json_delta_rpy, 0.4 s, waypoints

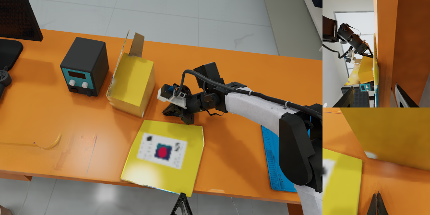R 457 -47 23, 9 74 -66, 99 -4 9, 0. L 182 -96 7, 99 -11 -3, -2 2 -100, 59. Camera 1 1 705, 57 -4 -82, 4 -100 7

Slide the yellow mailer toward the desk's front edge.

{"right": {"position": {"x": -26.9, "y": 0.6, "z": -16.2}, "rotation": {"roll": -1.0, "pitch": 2.0, "yaw": 0.8}}, "left": {"position": {"x": 0.0, "y": 0.0, "z": 0.1}, "rotation": {"roll": 0.1, "pitch": 0.0, "yaw": -0.1}, "grip": 0.65}}
